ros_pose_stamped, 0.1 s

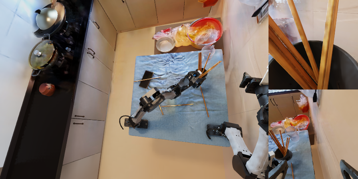R 249 -350 388, 84 -15 -52, -17 -99 0, 93. L 373 -171 95, 60 -78 -19, -79 -61 -1, 77. Camera 2 4 1060, 25 30 -92, 8 -95 -29
right_pose: {position: {x: 0.2492, y: -0.3504, z: 0.3882}, orientation: {x: 0.868, y: -0.075, z: 0.490, w: 0.042}}
right_gripper: {position: 0.0932}
left_pose: {position: {x: 0.3727, y: -0.1708, z: 0.0950}, orientation: {x: 0.689, y: -0.344, z: 0.573, w: 0.279}}
left_gripper: {position: 0.0766}

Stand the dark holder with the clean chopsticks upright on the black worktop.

right_pose: {position: {x: 0.2492, y: -0.3503, z: 0.3884}, orientation: {x: 0.868, y: -0.075, z: 0.489, w: 0.042}}
left_pose: {position: {x: 0.3745, y: -0.1708, z: 0.1249}, orientation: {x: 0.675, y: -0.332, z: 0.593, w: 0.287}}
left_gripper: {position: 0.0355}
